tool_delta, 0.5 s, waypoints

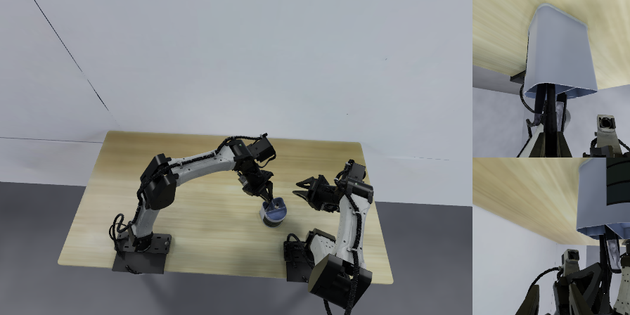R 220 803 342, -67 62 41, -46 9 -88, 28. L 120 826 313, 51 72 -47, 69 -2 72, 11. Camera 979, 1 86 50, 100 -1 0

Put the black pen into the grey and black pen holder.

R500500500500500500499 L529504527500502501489
